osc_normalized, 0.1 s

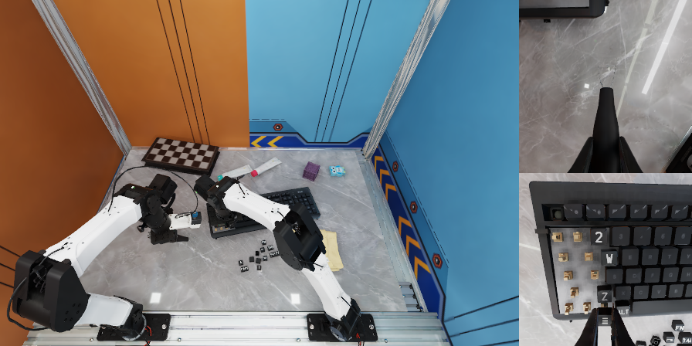R 314 57 78, 18 6 -98, 25 -97 -1, 14. L 236 217 125, 4 -9 -100, -97 -24 -2, 23. Camera -124 -59 885, 64 0 -77, 0 -100 0

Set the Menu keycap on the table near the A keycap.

[0.000, 0.000, 0.000, 0.000, 0.000, 0.000, 0.79, 0.000, 0.000, 0.000, 0.000, 0.000, 0.000, 1.00]
